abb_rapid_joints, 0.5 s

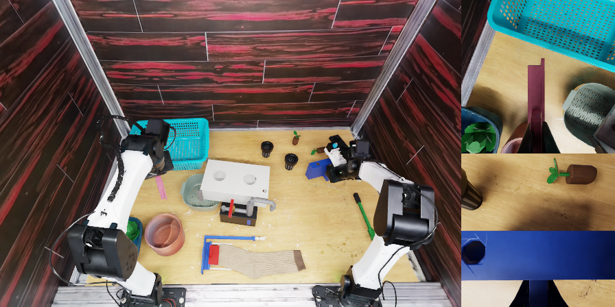R joints -12 105 68 -24 -15 -23, 436 -346 63, 50 16 -85, 28 -96 -2, 12. L joints -7 90 91 -70 -17 -27, 351 307 218, 37 25 -90, 40 -91 -9, 10. Camera -117 52 882, 63 0 -78, -1 -100 -1
T_ROB_R: MoveAbsJ [-11.9,105.1,68.5,-24.5,-15.4,-23.3], vmax, fine, tool0;
T_ROB_R: g_MoveTo 11.8;
T_ROB_L: MoveAbsJ [-7.4,90.2,90.6,-69.9,-16.6,-26.8], vmax, fine, tool0;
T_ROB_L: g_MoveTo 9.9;

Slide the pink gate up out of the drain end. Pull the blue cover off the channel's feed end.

T_ROB_R: MoveAbsJ [-12.5,107.4,64.5,-15.1,-15.2,-22.8], vmax, fine, tool0;
T_ROB_R: g_MoveTo 0.0;
T_ROB_L: MoveAbsJ [7.6,85.9,68.4,-49.1,-21.6,-44.3], vmax, fine, tool0;
T_ROB_L: g_MoveTo 0.0;
